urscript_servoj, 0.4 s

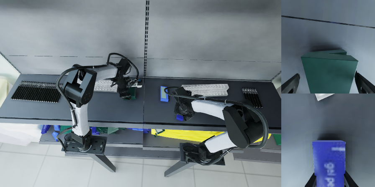R joints 31 85 36 -29 15 45, 242 -213 21, 32 -11 -94, -26 -97 2, 35. L joints -22 111 73 -42 16 57, 342 119 41, 6 -32 -95, -99 -16 -1, 91. Camera -187 13 855, 54 3 -84, 8 -100 2
servoj([0.5477, 1.4818, 0.6366, -0.5043, 0.2664, 0.7798]) # right
rq_move(158) # right
servoj([-0.3925, 1.9442, 1.2818, -0.7309, 0.2832, 0.9974]) # left
rq_move(3) # left

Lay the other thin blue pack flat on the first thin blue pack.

servoj([0.5499, 1.4523, 0.8075, -0.6894, 0.2618, 0.7540]) # right
rq_move(255) # right
servoj([-0.3860, 1.9097, 1.4239, -0.9101, 0.2970, 1.0056]) # left
rq_move(0) # left
